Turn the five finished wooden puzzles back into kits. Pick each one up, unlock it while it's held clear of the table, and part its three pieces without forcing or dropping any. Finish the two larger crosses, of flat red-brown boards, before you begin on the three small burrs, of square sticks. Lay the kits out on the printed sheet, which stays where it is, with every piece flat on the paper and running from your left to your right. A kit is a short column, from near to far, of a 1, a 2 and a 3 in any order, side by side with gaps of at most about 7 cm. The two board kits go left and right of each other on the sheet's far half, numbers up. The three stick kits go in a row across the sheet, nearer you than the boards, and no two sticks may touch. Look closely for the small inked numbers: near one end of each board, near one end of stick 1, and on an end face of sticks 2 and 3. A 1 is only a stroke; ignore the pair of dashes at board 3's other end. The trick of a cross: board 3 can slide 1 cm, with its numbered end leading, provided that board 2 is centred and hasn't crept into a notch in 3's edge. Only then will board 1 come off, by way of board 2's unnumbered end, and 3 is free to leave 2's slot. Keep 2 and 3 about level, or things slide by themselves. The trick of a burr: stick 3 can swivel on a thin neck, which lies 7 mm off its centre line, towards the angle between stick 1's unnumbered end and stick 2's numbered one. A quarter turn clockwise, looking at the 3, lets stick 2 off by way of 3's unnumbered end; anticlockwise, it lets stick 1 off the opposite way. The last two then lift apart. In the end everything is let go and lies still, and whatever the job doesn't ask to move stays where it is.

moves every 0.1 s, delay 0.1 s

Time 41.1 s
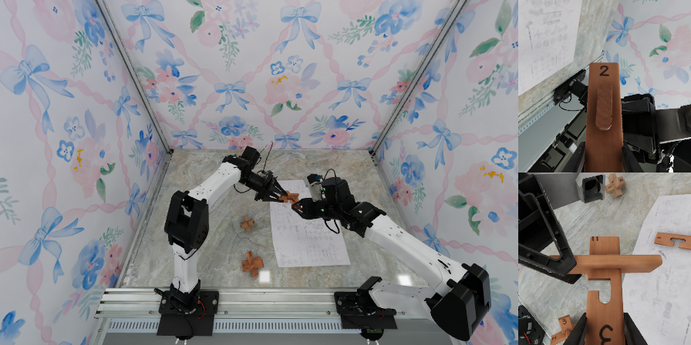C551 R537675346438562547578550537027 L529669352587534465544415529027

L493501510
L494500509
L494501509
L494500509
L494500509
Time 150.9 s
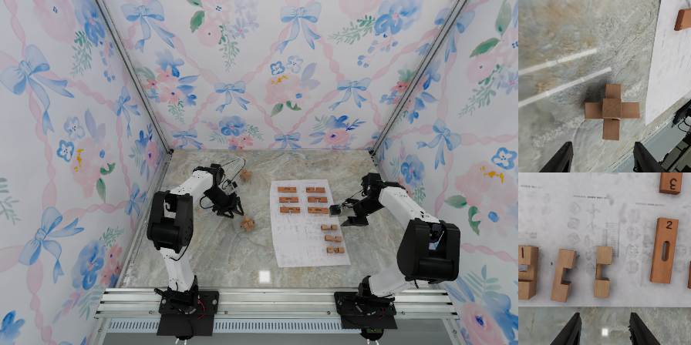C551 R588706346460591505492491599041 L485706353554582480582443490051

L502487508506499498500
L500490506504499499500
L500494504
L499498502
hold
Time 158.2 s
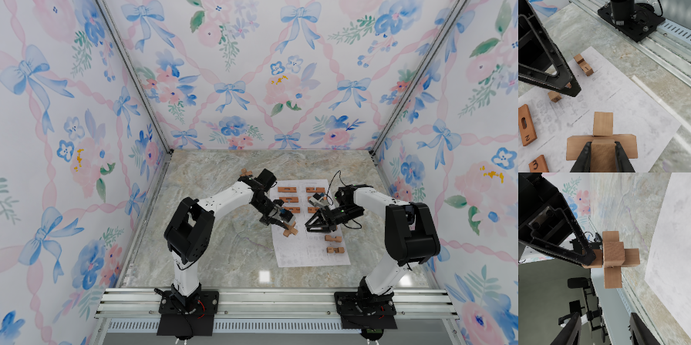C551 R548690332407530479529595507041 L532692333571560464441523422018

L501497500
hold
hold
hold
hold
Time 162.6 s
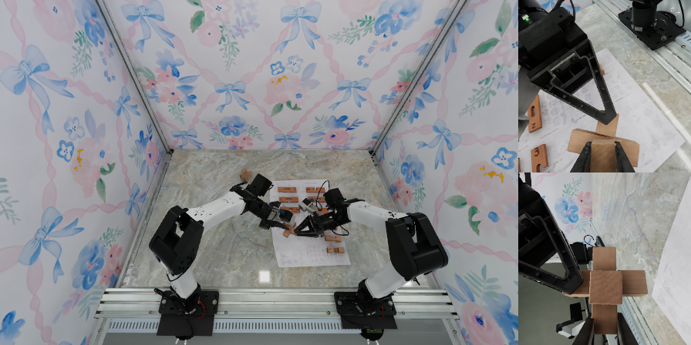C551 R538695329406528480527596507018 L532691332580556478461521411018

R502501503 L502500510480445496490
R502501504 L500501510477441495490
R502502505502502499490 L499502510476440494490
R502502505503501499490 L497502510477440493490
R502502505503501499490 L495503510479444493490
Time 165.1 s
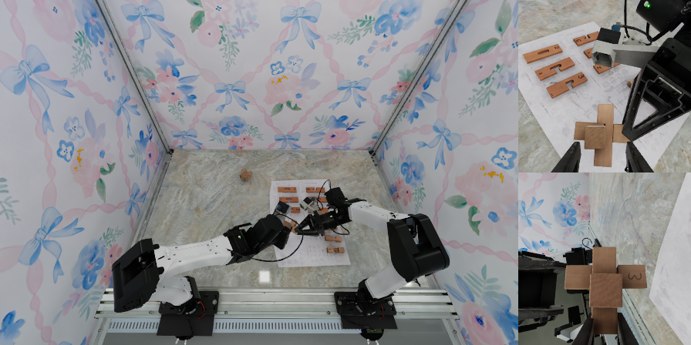C551 R538695330406530482529596507018 L530685331561556556575482437038

R503489523491511500490 L450490493519510522500
R504486536488517500490 L458498507528516533500
R504484545485521501490 L470504520535519541500
R504486552483523503490 L497516536539521548500
R505492555480525505490 L518522544540523552500
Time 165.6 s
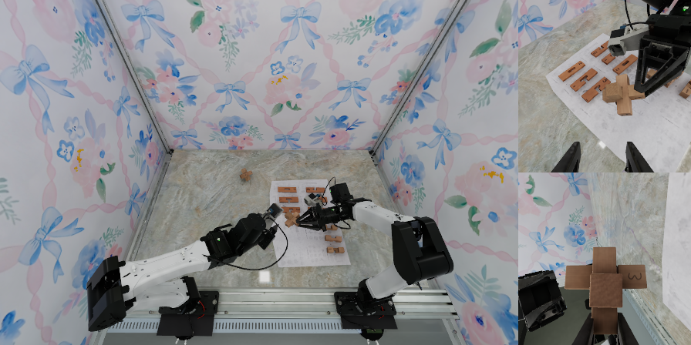C551 R540691339404528494528595485018 L518679332556554563566518427038

R506501555479524507490 L534520552541524551500
R506507555479523509490 L541507557542525547500
R505511551482520510490 L536496555538522537500
R504510545486518510490 L529493550532518530500
R503505535492514508490 L517491537523511519500
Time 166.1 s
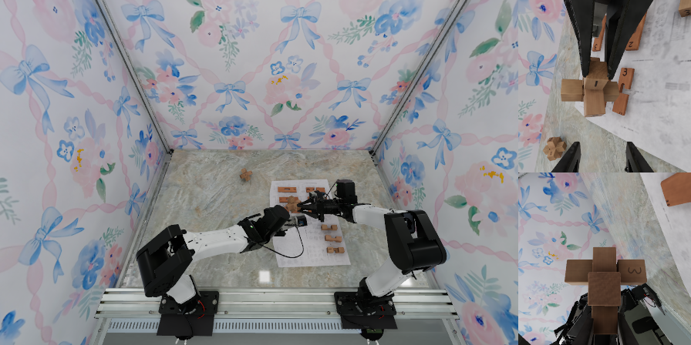C551 R542693355403520513512587452018 L530694350542556571513574434038

R503501529497511506490 L510490526515507511500
R503499522501508503490 L505489515510504505500
R503500516502507501490 L503489510506502502500
R502502512503506500490 L502490508504501500500
R502504511503505499490 L501492507503500500500
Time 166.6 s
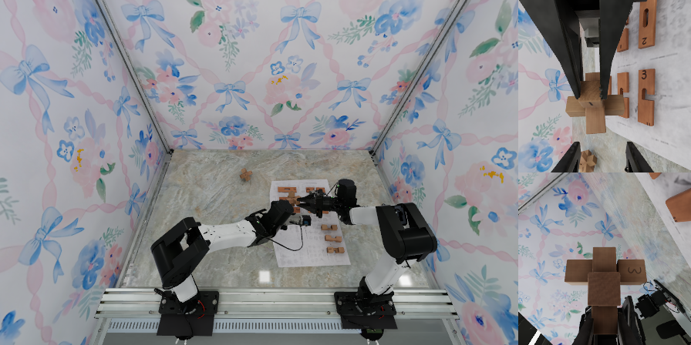C551 R543692361403514518502583445018 L533694357541551575498583445038

R502506510503505499490 L500493506
R502507510503505498490 L500494506
R502506508502504499490 L500495505
R502504505502503499490 L500496504
R501502503 L500498501
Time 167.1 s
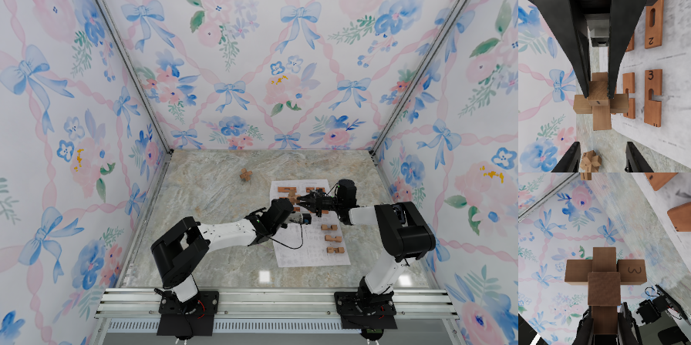C551 R543693363404515522500584446018 L533693358541550577498584446038

L500500500
hold
hold
hold
hold
L501503503500500499530
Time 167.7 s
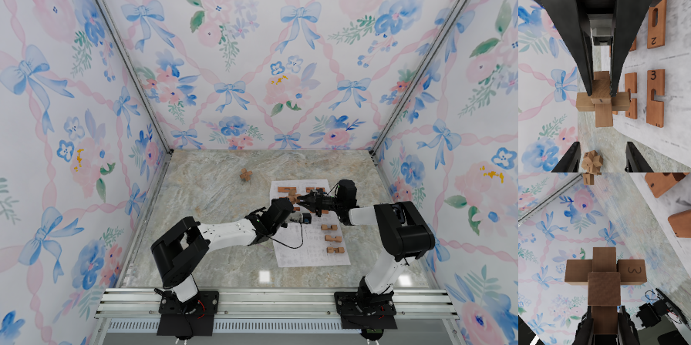C551 R543693364404515524500585447018 L533692358541549577498585447038

L502505506501499498530
L505508512501499497515
L507510516501499496500
L509509518501499496500
L512506518501500496500
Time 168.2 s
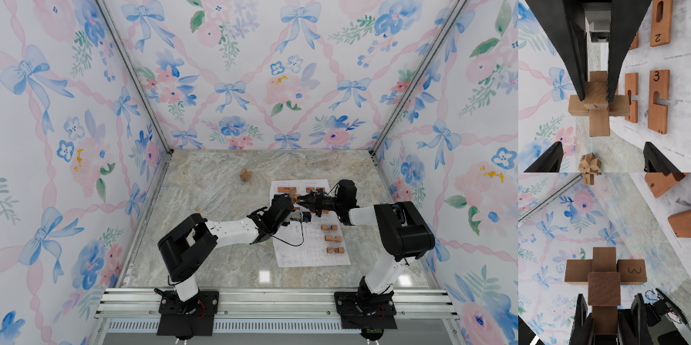C551 R543693364404515524500585447018 L534696362539549578500585447067

L512502513501501496500
L511500509500502497500
L507499504500503498500
L505499501500503498500
L504500499499503498500
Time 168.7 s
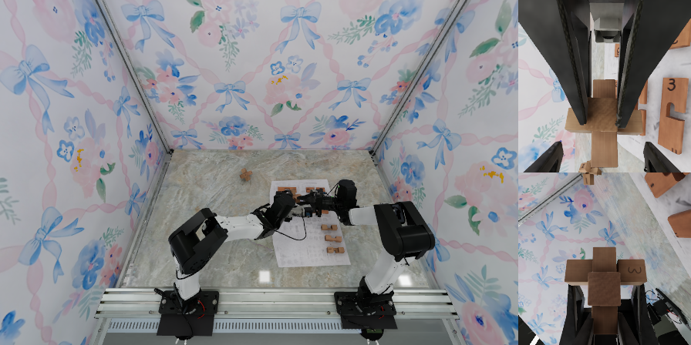C551 R543693364404515524500585447018 L536698367539547579503586449067

L503501498
L503502497
L503502497
L502502498
L501502498
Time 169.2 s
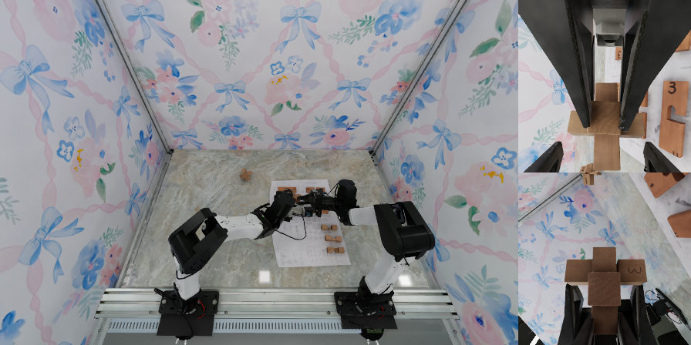C551 R543694364404515524500585447018 L537697367541546579503585448067

hold
hold
hold
L499501500
L498501500
L498501500
L499502500
L499501499
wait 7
L500501499500500500460
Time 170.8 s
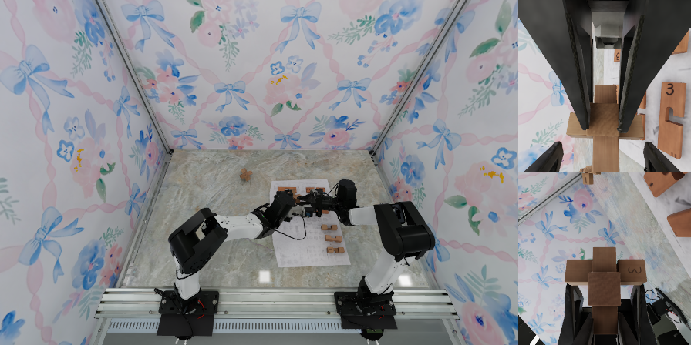C551 R543694364404515523500585447018 L537698367542547578503585448067

L500500499500500500460
L500500499500500500468
L501499500500500500488
L501499500500500500494
hold
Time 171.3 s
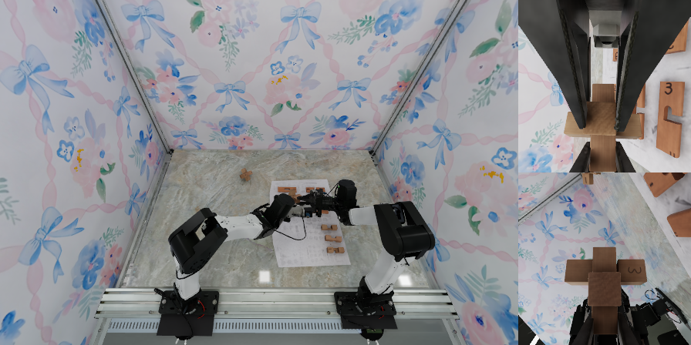C551 R543694364404515523500585447018 L537698367542547578502585447018

hold
hold
L501499500500500500490
L501499500500500500490
L500499500500500500491
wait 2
L500500502
L499502504
L498503506
L497504507
L497502505
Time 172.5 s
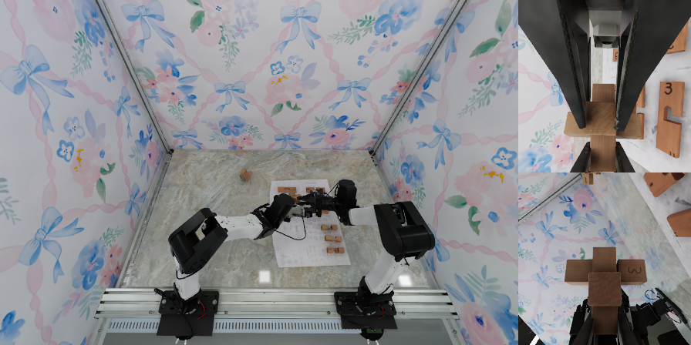C551 R543694364404515523500585447018 L537698367542547578502585447018

L498500502
L498498501
L498497499
L498495497
L498493496
L497491498
L496488500
L497488501
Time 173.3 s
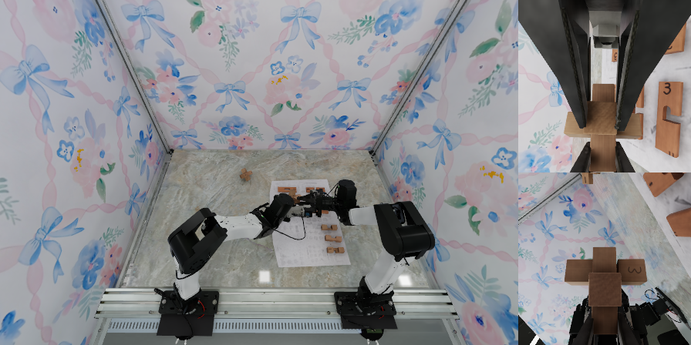C551 R543694364404515523500585447018 L537698367542548577502585447018

L497485503
L497483505
L498482505
L499480505
L499478507503499498490
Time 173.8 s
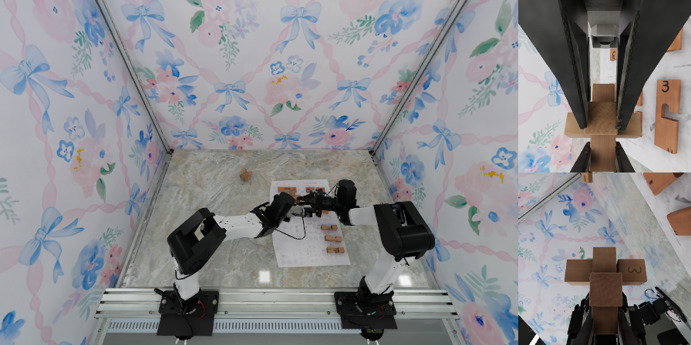C551 R543694364404515523500585447018 L537698367542550576500584445018

L499477508503499498490
L500475510503499498490
L499474511503499498490
L499476511504499498490
L499478510503500498490
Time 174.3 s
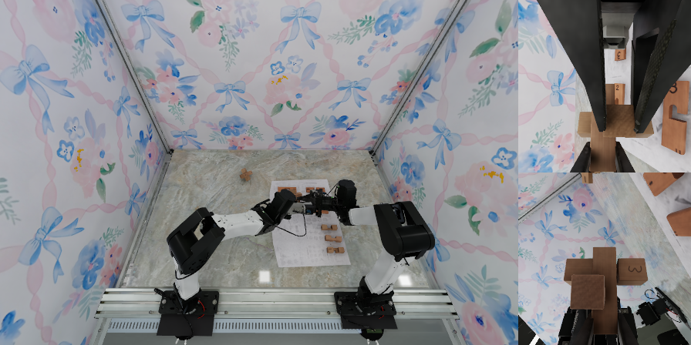C551 R543694364404515523500585447018 L537695368541550577501584445018

L499479509503500498490
L500478510503500498490
L500478510503500498490
L500478510503501499490
L500480509503501499490
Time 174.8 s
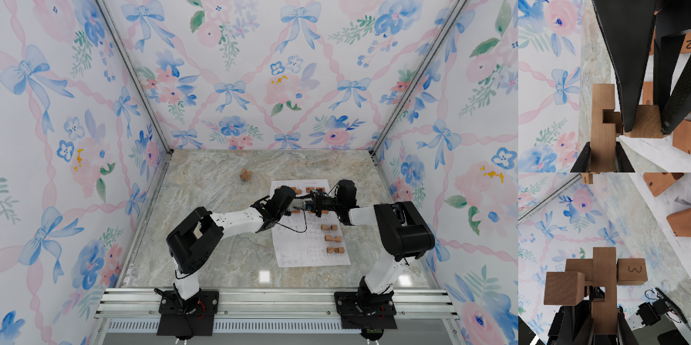C551 R543694364404515523500585447018 L537692371540549577502584446018

L500483507503501499490
L500486505
L500487504
L500486505
L500487505
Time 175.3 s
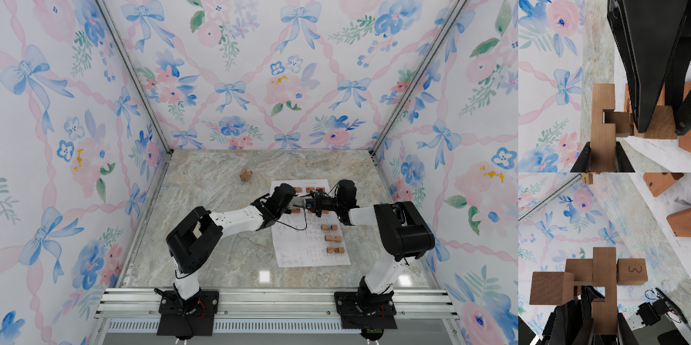C551 R543694364404515523500585447018 L537691372540549577502584446018

L500487504
L500490502
L500492501
L500494501
L500496501
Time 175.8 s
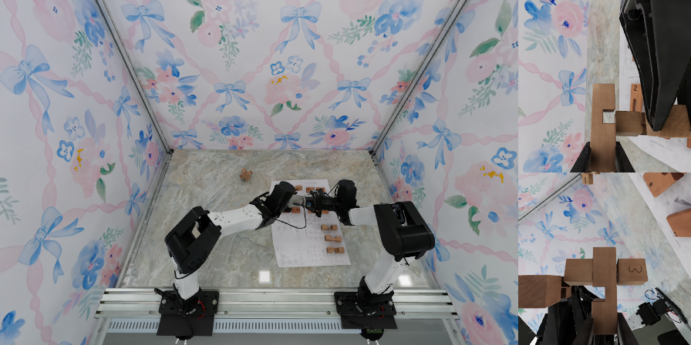C551 R543694364404515523500585447018 L537689373541547578502585447018

hold
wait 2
L501496502
L501493504
R503499500499499500490 L497488496496502497490
R507498499498499500490 L493488487491504496490
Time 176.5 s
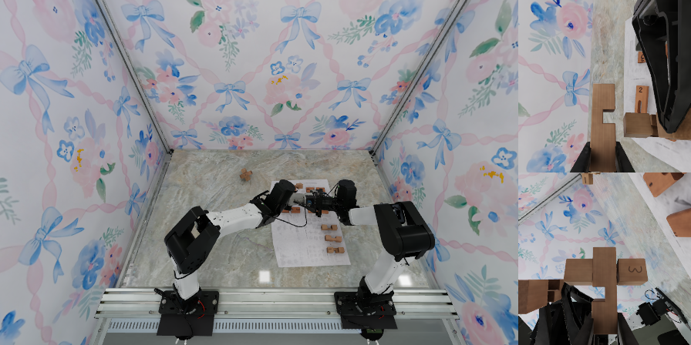C551 R543694364404515523500585447018 L538686374542546578503586448018

R514496498495499500490 L488494462481508491490
R518493496493497501490 L487501442473511487490
R518486495488496502490 L493522425463513486490
R515481493484494504490 L499543418456514487490
R504480492477493505490 L513565422450513489490
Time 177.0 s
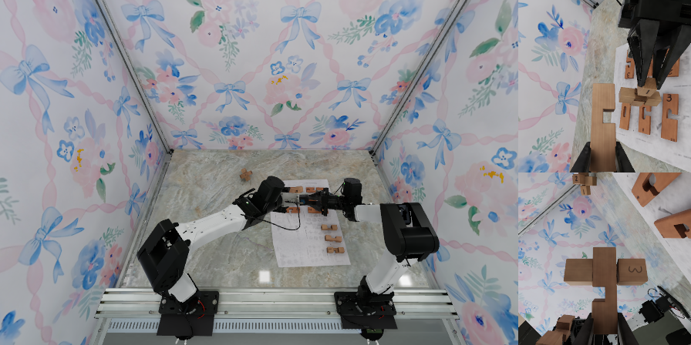C551 R550693366404517524499580440018 L534676359558550564510573433018

R495482491472493505490 L521577425446512491490
R486486491470493505490 L533580434447510493490
R481488492470493505490 L540583442449509495490
R482493492473494504490 L537584454454507498490
R485497492476495504490 L535575464461505499490
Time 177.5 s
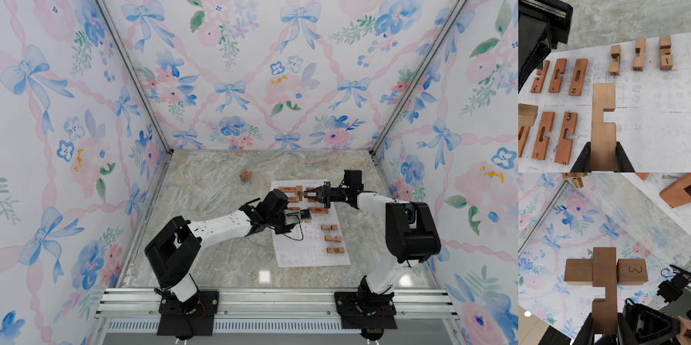C551 R549686367403518515500563423018 L543698338571567521506525403018

R492501493482497503490 L526557476472503500490
R495501493487497503490 L520545483480502501490
R495500494491497502490 L512535487487501502507
R495499495493497502490 L507534488490501504500
R495499495494497502490 L503530487492501505500
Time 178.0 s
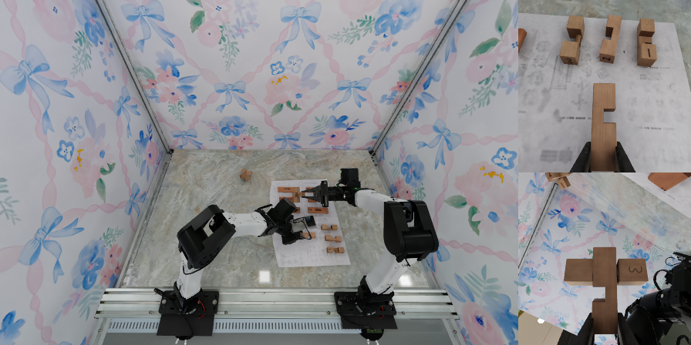C551 R548686367403519512500553415018 L550716333570571501504497400018

R495499495494497502490 L502527487493502504500
R496500495495497502490 L501522488494502504500
R498500497497498502490 L501519489494502503500
R499500498 L501518489494502503508
L500519488494502503500
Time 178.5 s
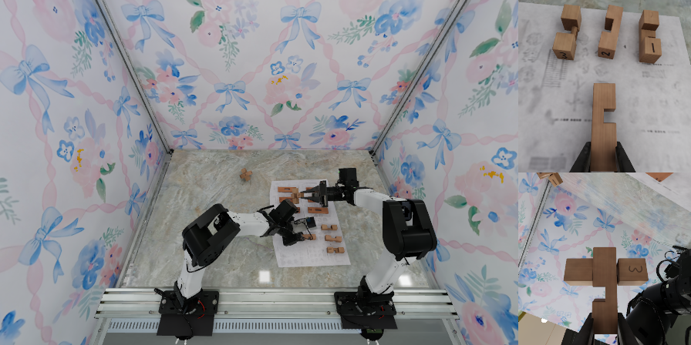C551 R546686366402518509501548412018 L550719333569572499504495400018

L499520488494501504500
L499520489495501504500
L498517490496501503500
L499510492497501502514
L497509493497501503500
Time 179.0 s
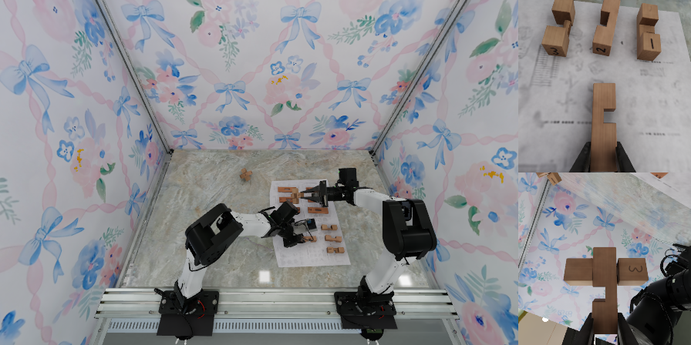C551 R546686366402517508501548412018 L551721331569573497504492400021

L496508495498500503496
L495507498499499503489
L495507498499499503494
L495507498499500503500
L495506498
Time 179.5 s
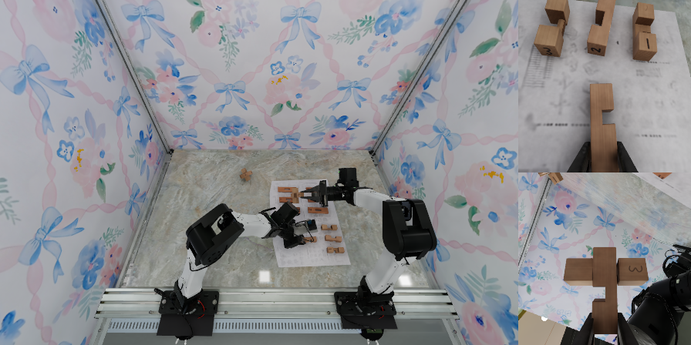C551 R546686366402517509501549413018 L551722331569572496503491400021

L495506498
L495506498499500503520
L495506498499500503520
L495506501500499503511
L494507504501497503500
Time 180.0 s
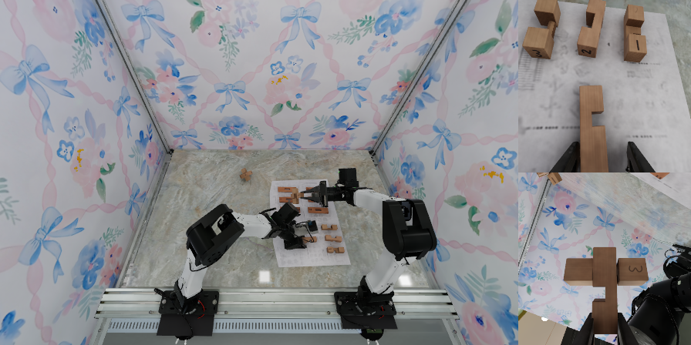C551 R546686365402517509501549413018 L552721329569572493501489401040

L494507505501497503500
L494507504501497503500
L494501505502497502517
L494495505502497501517
L493482507505497499509
L493467507507497496500
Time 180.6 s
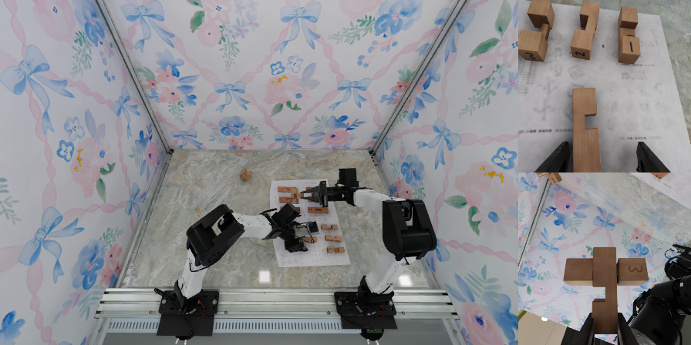C551 R546686365402517509501548413018 L552721328570571492499489401056

L493455507508497494500
L497443508510497489500
L500440511511497487500
L498444511510496487500
L494452518505487487484
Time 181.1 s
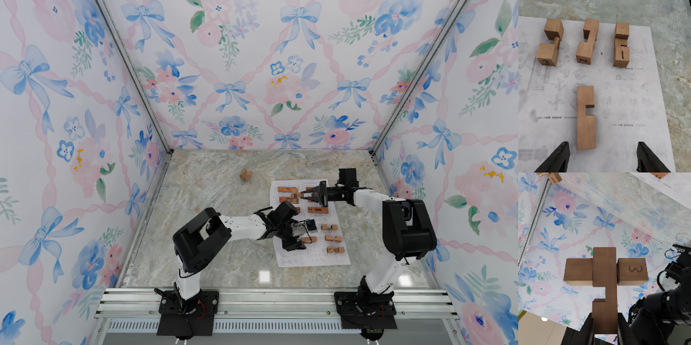C551 R546686365402517509501548413018 L549712327571570496501493400056

L489458524501478486484
L485460537495463481491
L483457547491451475500
L483453554488444467500
L483449558486442461500
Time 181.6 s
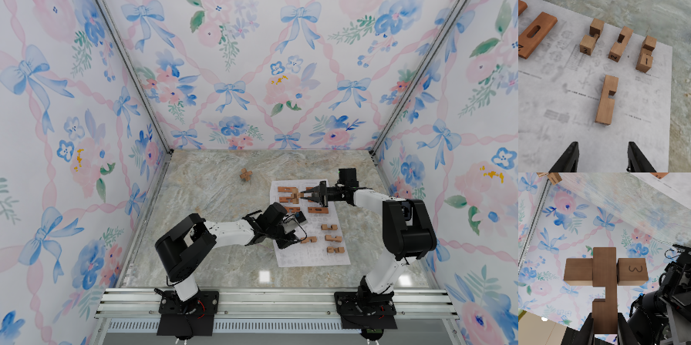C551 R546686365402517509501548413018 L542709331574566515534482408041

L484445560486443454500
L484441560487445450500
L490441556492454452500
L495444551496463456500
L500454542500475467500
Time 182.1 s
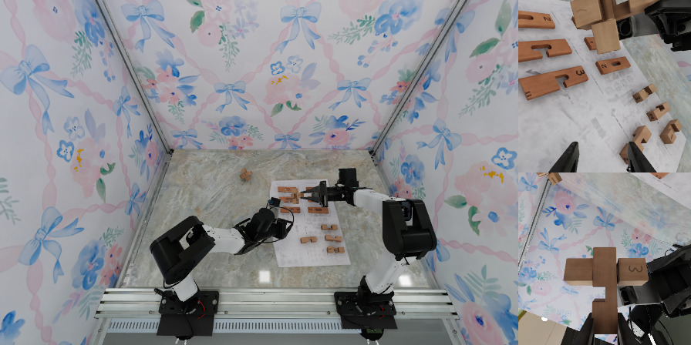C551 R546686365402517509501548413018 L536704346573547549568446451041

L502463532503483476500
L501465524505490483500
L502463520507493486500
L502461518509495488500
L502462517509495489500
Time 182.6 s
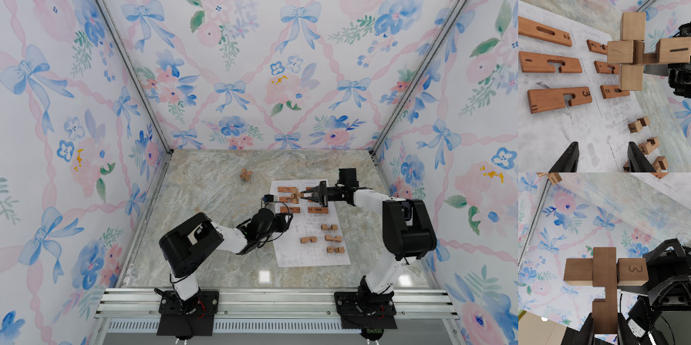C551 R546686365402517509501548413018 L537703351571540558566433465041

L501463517509496490500
L501464516509496490500
L502467514509497491500
L502473509507498493500
L502481504505499495500
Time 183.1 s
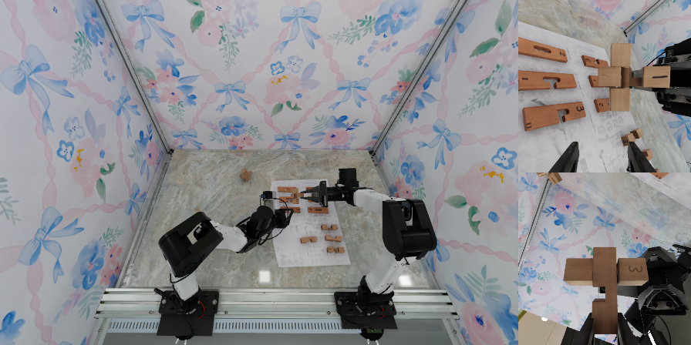C551 R546686365402517509501548413018 L537698355571533562563431464041

L500488502503499497500
L500492500
L499496499
hold
L500502499
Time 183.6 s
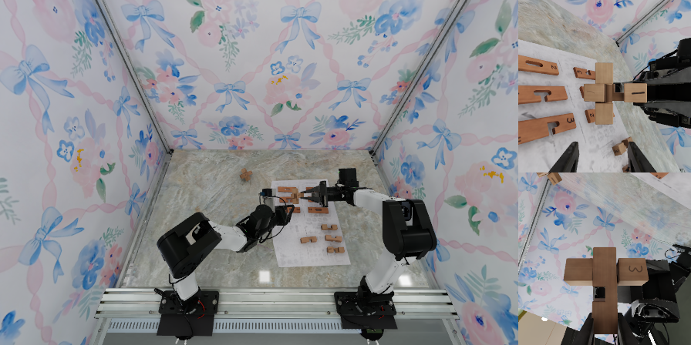C551 R546686365402517509501548413018 L537693356572527564560430462041

L500504499
L500504499
L500504499
L500504499
L500504499
L500503499
L500503499
L500504499
L500503499
L500503499
L500503499
L502503502499500502500
L505502505499499504500
L511502511499498505500
L516502517499498505500
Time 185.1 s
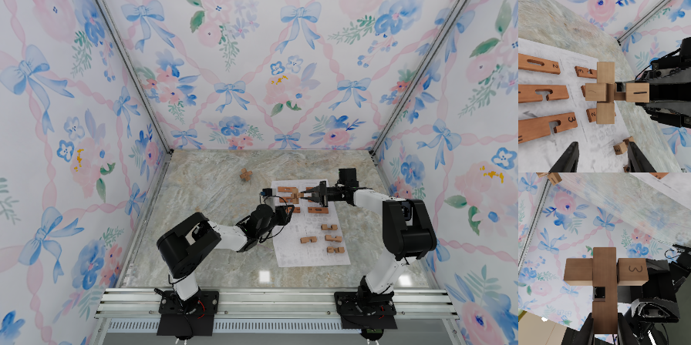C551 R546686365402517509501548412018 L538693357571529564561430463041

L517508519499498505500
L516515517499499505500
L512517512499499505500
L510513510500500504500
L506507506
